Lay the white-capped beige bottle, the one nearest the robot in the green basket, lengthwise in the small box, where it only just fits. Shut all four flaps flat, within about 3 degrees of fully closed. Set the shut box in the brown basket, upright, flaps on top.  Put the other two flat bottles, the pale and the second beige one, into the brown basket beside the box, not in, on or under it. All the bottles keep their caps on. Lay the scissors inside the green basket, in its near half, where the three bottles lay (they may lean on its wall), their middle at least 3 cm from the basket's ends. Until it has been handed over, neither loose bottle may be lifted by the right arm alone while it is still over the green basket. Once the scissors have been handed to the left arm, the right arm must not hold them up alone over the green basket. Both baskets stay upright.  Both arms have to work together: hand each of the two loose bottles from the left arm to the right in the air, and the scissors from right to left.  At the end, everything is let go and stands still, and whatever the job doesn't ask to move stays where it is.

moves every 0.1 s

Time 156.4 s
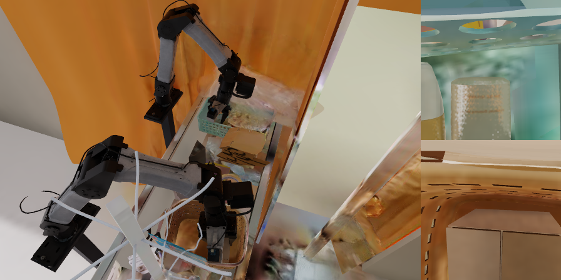C550 R509698317513594469402517509057 L505705443477594476411489544042

R501503504 L498501497
R501503504 L498501497
R501503504 L498501497
R501503505 L498501498
R501503504 L499501499
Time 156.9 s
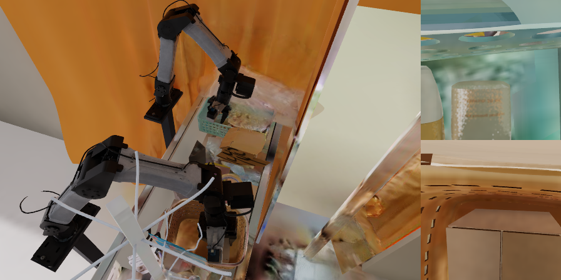C550 R509698317513594469402517509057 L504705442476594475411489544042

R501503504
R501503504
R499502502
R499502501
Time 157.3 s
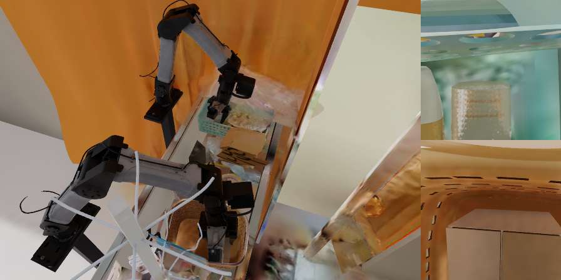C550 R510698317514595471402518509057 L504705442476594474411489544042

R499502501
R499502501
R499502501
R499502501499500501514 L499501500500500500478
R499502501499500501508 L499501500500500500478
R499502500 L498500501501500500488
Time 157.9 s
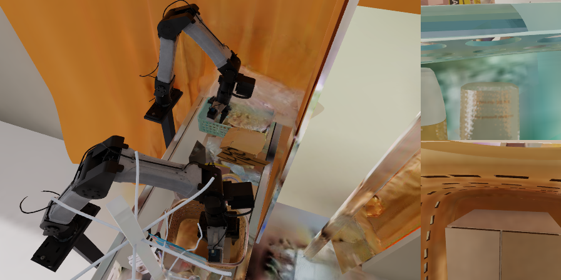C550 R510699317514595471402517509066 L505705442477594474411490544031

L498500501501500500490
L498500501501500500490
L498500501501500500490
L498500501
R498483499 L498481501
R497465501499499501500 L498462501
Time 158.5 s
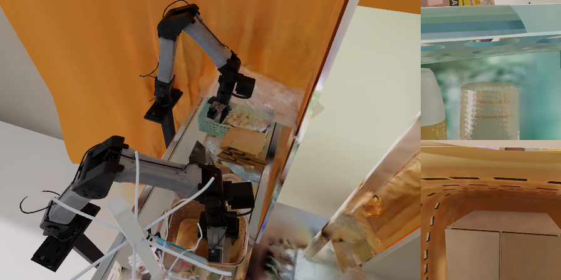C550 R510699317514595471402517509065 L505705442477594474411490544030

R498459502496493501500 L498447501
R498460504493488502500 L502437501
R495468505492486503500 L499444502
R496466506491482503500 L492448500501497504490
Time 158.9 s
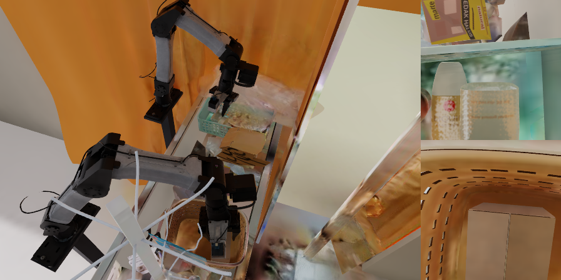C550 R510692318512594468401513502065 L507690441478594473411492544030

R499463505490480502500 L487449498501494507490
R500463503490482500500 L489453497500493507490
R501454505490479497500 L486459492499487510490
R501445507491476496500 L483464488498483513490
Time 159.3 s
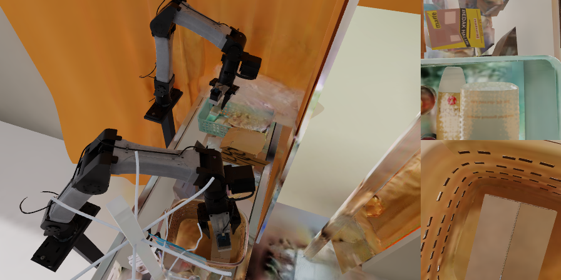C550 R509687320515592464402509484065 L505680439473592471409485539030

R499438512494475492500 L482469484498480514490
R496437515498476489500 L484472482497478514490
R494450513500481490500 L488477486498482511490
R493460522504481488500 L490478486497480512490
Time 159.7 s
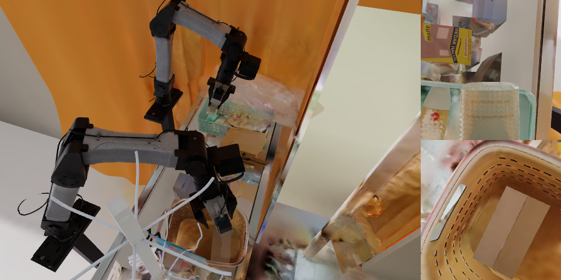C550 R507674323526590465407514467065 L501676435467588465407475525030

R492471531508479487500 L490477484497479512490
R488477541512477486500 L489476481496477514490
R490474547514476483500 L489475479496476515490
R493472548516476480500 L488475479495476516490
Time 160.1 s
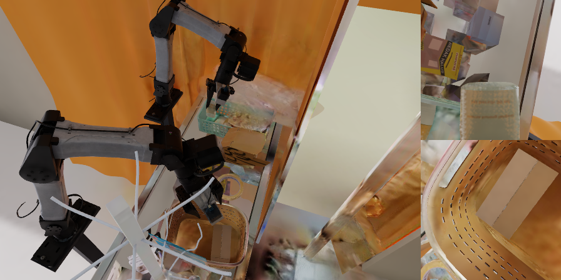C550 R499671333538590480416525452065 L498673429463581455408461505030

R494472549516476479500 L487475478495475516490
R495473549517477479500 L486475478495476516490
R496472549517477479500 L485476477494476517490
R496472548519478478500 L488477477493476516490
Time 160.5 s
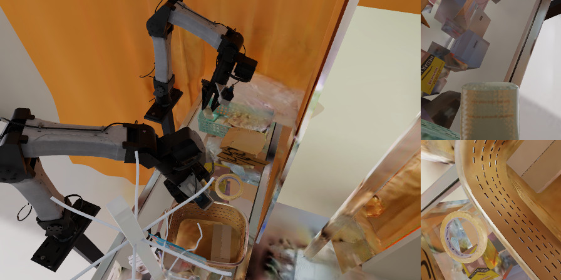C550 R494669344551586501430542443065 L493669422461573445417446487030

R496471547519479478500 L489478476492476517490
R496470545521480477500 L490478475491477516490
R497468545522480476500 L491477474489478516490
R497468543523481476500 L491477474488479516490
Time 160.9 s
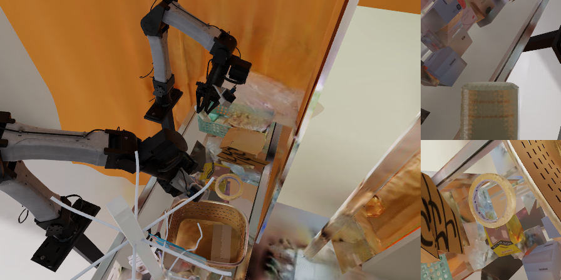C550 R489667354559577523444560443065 L488666415461563432432431475030

R497466542523482476500 L492477473487479516490
R498464541524484475500 L493477472486480516490
R498463539526485475500 L494477472485480516490
R498462536527486476500 L497476472484480515490
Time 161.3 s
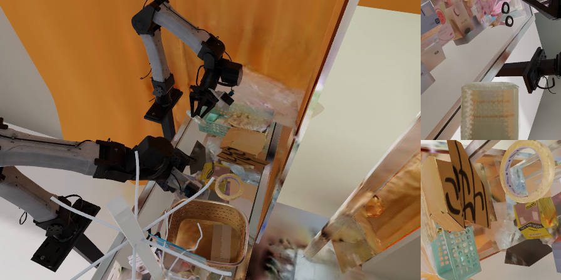C550 R486667361564565541456575450065 L484664409465551422449419470030

R499460535528487475500 L498475471483481515490
R499457532529488475500 L500474470482482514490
R497455530529488475500 L502472470480482514490
R497453529529488474500 L504470470479482513490
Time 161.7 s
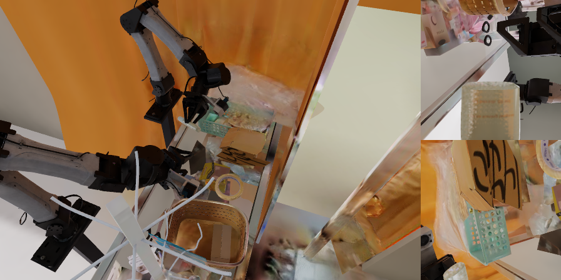C550 R483666369567543561469590470065 L478665401473535410475407472030

R496453529529489474500 L506465469479482512490
R495456527527489475500 L508461469478483510490
R492457525524489476500 L510459471479482507490
R492455522521490477500 L512459476480482504490
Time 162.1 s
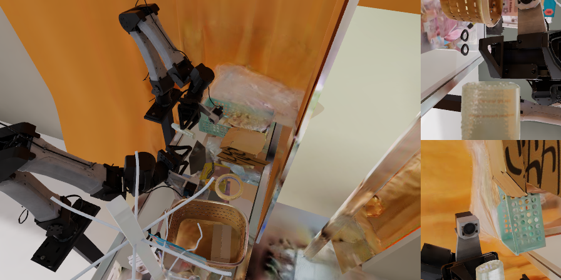C550 R483664375567521571480597490065 L475664394479521405495402480030

R492456517516492479500 L516459482483485499490
R493460512511494482500 L517462486484486498490
R492465508507495485500 L515466487486487498490
R492472506504495487500 L511472488487488499490
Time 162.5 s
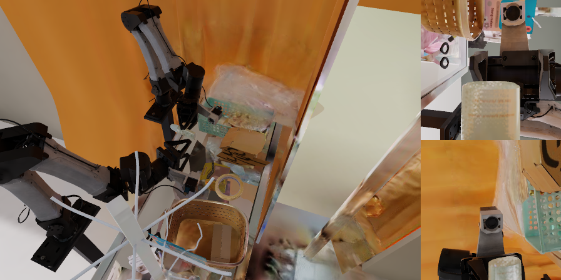C550 R483659377567509573488599499065 L476660390486513402501401487030

R492478506503495490500 L509474488487489500490
R491481506502495491500 L510473489487488500490
R492482505502496491500 L511472491487488499490
R492483505502496491500 L512471494488490496490
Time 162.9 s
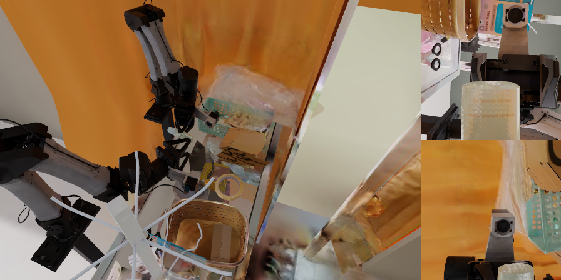C550 R483657377567507574490599500065 L474660387490509401508401491030

R492483505501496491500 L513471497489491495490
R492484505501496492500 L513474498490493494490
R492484505501496492500 L511476498491494494490
R492484505501496492500 L510477499492494494490
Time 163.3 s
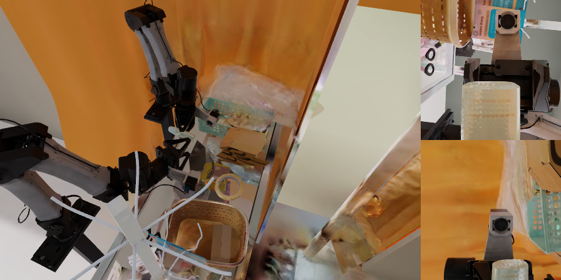C550 R483657377567506574490600500065 L475659386493506400508401493030

R492484505501496492500 L509478499492494494490
R492484505501496492500 L509478499492495494490
R492484505501496492500 L509478499492495494490
R493485505501496492500 L509477499492495494490
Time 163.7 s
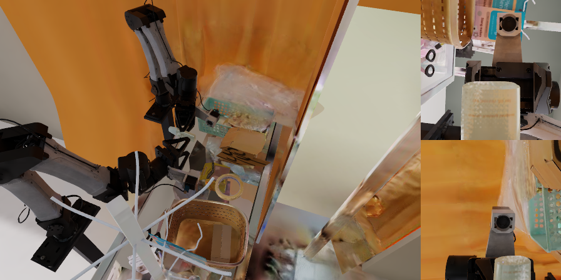C550 R482656377566505575492600501065 L475659386493506400508401493030

R494486504501497493500 L508477499492495494490
R496488502500498494500 L508477499492495494490
R497491501500499496500 L509477499492495494490
R497492501500499496500 L508478499492495494490
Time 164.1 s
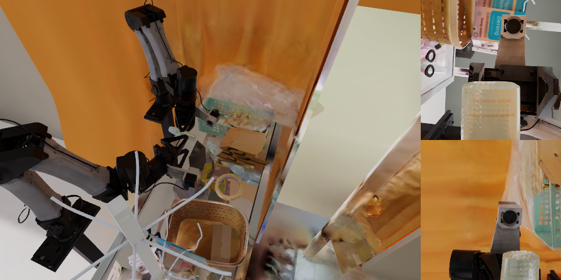C550 R481655378565503576494600501065 L475659386493506400508401493030

R498493500500500497500 L508478499492495494490
R498493500500500497500 L508478499492495494490
R498494500500500497500 L508477499492496494490
R498494500500500497500 L509477498492496494490
